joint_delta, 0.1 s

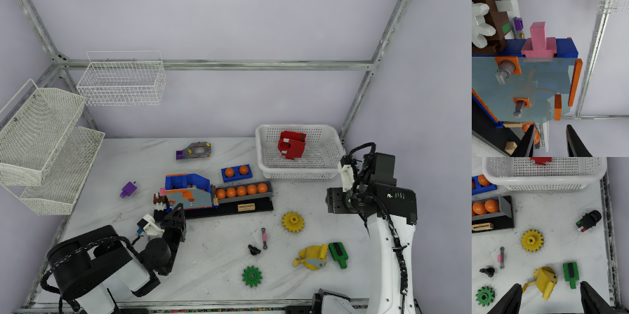R joints -15 65 80 -75 -8 -12, 248 -345 269, 51 0 -86, 0 -100 0, 58. L joints -49 99 11 87 -40 -88, 298 123 135, 99 -16 -2, 1 -2 100, 30. Camera -120 -41 891, 65 -2 -76, -2 -100 1

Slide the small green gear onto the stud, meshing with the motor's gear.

R500500500500500500501 L498492499521493502501
